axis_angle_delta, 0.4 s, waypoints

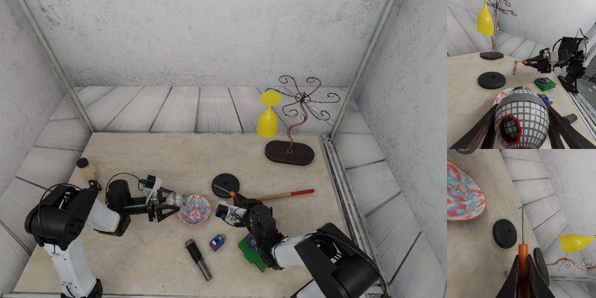R 327 -116 122, 88 41 -25, 41 -38 83, 13. L 311 97 116, 18 -98 -8, -94 -20 29, 64. Camera -131 -80 895, 66 2 -75, 2 -100 -1

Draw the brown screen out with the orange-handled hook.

right position: 0.7 2.6 1.5; rotation: -0.27 -0.57 0.78 24.6; gripper: 0.0
left position: 0.0 0.0 0.4; rotation: -0.04 -1.00 -0.03 4.2; gripper: 5.4
